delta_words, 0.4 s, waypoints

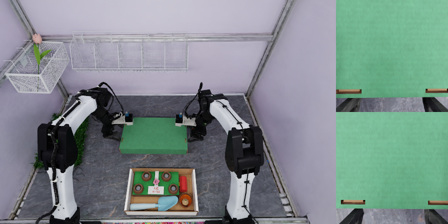R 103 760 511, -44 90 -2, 3 3 100, 77. L -227 765 522, 41 91 -6, -2 -5 -100, 78. Camera 864, 0 76 65, 100 0 0

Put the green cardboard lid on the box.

R left 3 up 12 near 3 tipleft 1 open 1 L right 21 up 21 near 2 tipaway 2 cw 1 tipright 4 open 1
